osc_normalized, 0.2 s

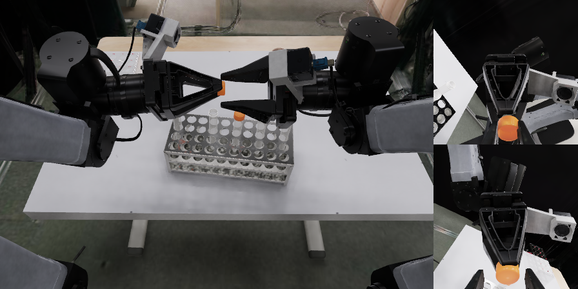R 268 -4 236, 0 100 0, 88 0 48, 40. L 269 19 240, 7 -100 4, -49 0 87, 20. Camera -56 14 549, 59 0 -81, 0 -100 0

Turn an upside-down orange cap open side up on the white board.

[-0.001, -0.002, 0.002, -0.008, 0.003, -0.001, 0.31, 0.000, 0.000, 0.000, 0.000, 0.000, 0.000, 0.84]
